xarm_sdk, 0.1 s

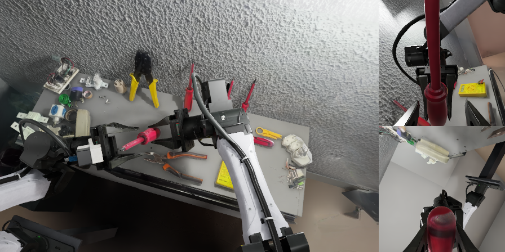R 373 74 192, -31 88 -37, -77 -46 -45, 33. L 330 99 229, 38 -92 11, -80 -38 -47, 55. Camera 216 -70 750, 34 11 -93, 31 -95 0
right.set_servo_cartesian([373.0, 74.0, 191.9, -129.5, 54.7, -14.6])
right.set_gripper_position(310)
left.set_servo_cartesian([329.8, 98.7, 229.5, -77.0, -61.5, -169.0])
left.set_gripper_position(507)

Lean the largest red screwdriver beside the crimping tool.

right.set_gripper_position(0)
left.set_servo_cartesian([342.1, 91.6, 229.7, -76.7, -61.6, -167.5])
left.set_gripper_position(514)
